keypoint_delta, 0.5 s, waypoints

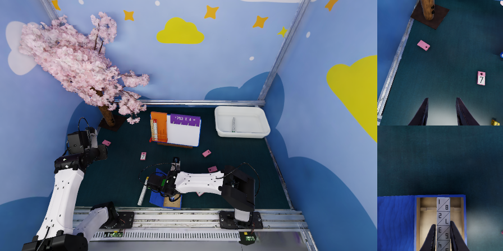R -63 820 305, 1 86 51, 99 5 -10, 16. L -415 683 399, -13 75 65, 98 0 19, 35. Camera 894, 1 78 63, 100 -1 0

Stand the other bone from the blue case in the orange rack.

R486485564480512463448515470 L591510480522475521513452552
